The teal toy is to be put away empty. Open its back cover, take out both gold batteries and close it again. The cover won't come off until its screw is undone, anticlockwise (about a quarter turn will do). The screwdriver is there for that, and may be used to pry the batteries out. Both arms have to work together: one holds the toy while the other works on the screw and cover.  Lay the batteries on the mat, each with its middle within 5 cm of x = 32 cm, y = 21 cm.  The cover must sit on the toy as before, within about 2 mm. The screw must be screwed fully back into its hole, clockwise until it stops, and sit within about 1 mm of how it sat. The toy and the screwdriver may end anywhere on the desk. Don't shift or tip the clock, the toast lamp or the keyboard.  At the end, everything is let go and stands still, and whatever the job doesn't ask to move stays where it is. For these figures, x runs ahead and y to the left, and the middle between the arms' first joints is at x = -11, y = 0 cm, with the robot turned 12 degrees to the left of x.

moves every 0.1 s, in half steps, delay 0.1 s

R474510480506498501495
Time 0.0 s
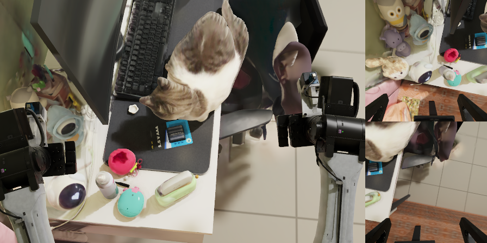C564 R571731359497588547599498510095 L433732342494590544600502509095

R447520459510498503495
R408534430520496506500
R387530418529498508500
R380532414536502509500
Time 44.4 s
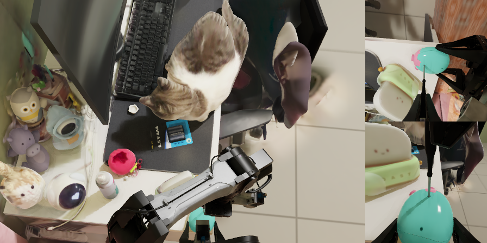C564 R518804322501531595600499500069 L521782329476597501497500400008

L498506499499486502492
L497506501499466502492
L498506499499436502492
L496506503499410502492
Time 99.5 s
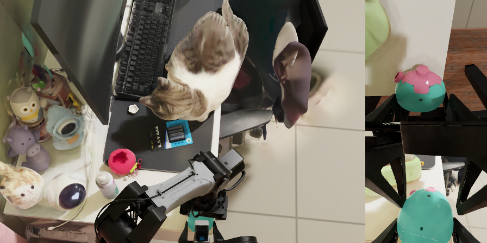C564 R517804323500530595600500500069 L519800326498598483599500486071

R504502500 L496500495
L494502495
R504502500 L492502494
R504502500
R504502500 L501500503503498499500
R503502499
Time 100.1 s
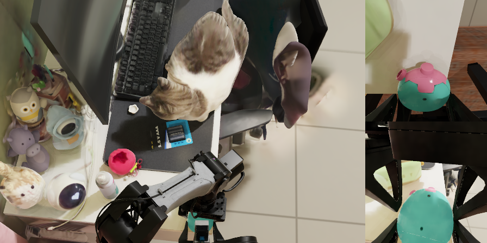C564 R517804323500530595600500500069 L517801325495598481599502486071

hold
R504502500
R504502500
R504502500
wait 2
R504502500
R504502500
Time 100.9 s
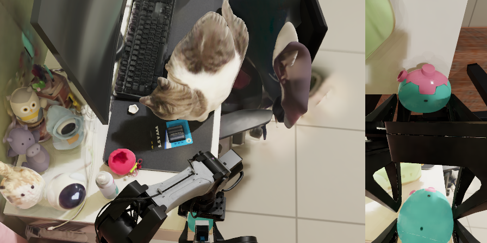C564 R517804323500530595600500500069 L517801325496598481599501487071

R503502499
hold
R503502499
R504502500
R504502500
R504502500
L501498503500500496500
R504502500 L503496504501500494500
L504496502501500494500
L504496500
L504496500
L504496502
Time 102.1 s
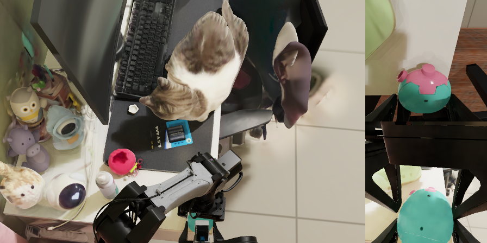C564 R517804323500530595600500500069 L517801325497598482599500487071

L504496502
L504496502
L504496502
L504496502
L504496502
R503502499 L504496502
L504498502
R504502500 L503498504
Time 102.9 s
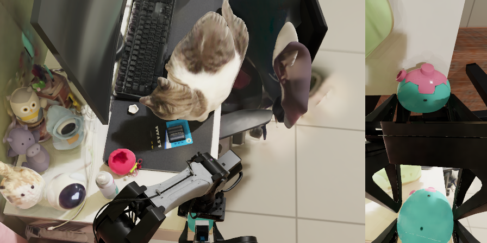C564 R517804323500530595600500500069 L517801325498598481599500486071

R504502500
R504502500
hold
R504502500 L501498503500500500495
R503502499 L502498501500500500495
L502498501500500500493
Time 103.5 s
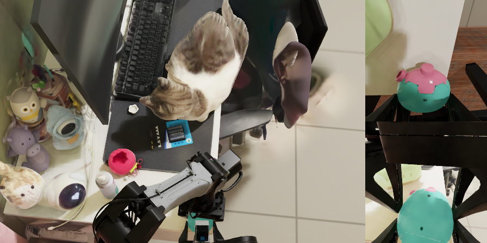C564 R517804323500530595600500500069 L517801325498598481599499486068

R504502500 L502498501500500500493
R504502500 L501498503500500500493
R504502500 L501498503500500500495
L501498503500500500495
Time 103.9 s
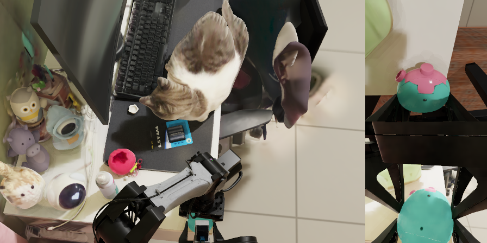C564 R517804323500530595600500500069 L517801325498598481599499486065

R504502500 L501498503500500500506
hold
hold
R503502499
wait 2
R504502500
R504502500
R504502500
R503502499
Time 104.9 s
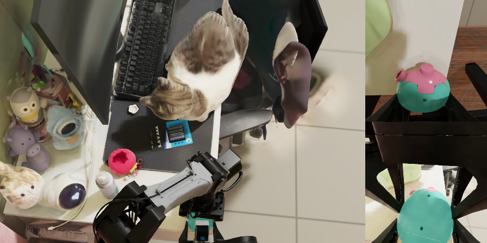C564 R517804323500530595600500500069 L518801325498598481599499486065

R504502500
R503502499
R503506499
R500508500 L502496501
R502508501 L502496501
R500508500 L502494501
R501508498 L502494501
R501508498 L502492501
R501508498 L502492501
R500508500 L502490501
R501508498 L500490500
R501508498 L500488500
R501510498 L501488498
R501510498 L501486498
R501510498 L501486498
R501510498 L501486498
R501510498 L501488498
R501510498 L501488498
R502510496 L501488498
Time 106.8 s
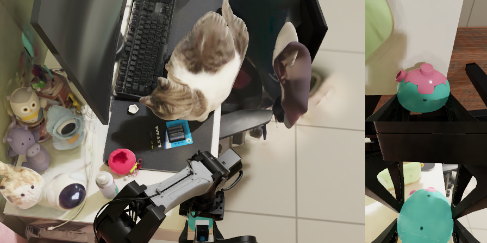C564 R517803323500529596600501500069 L517801326498598481599500486065

R502512496 L502490496
R502512496496502495500 L502490496
R502512496496502495500 L504492497
R502512496496502495500 L502492496
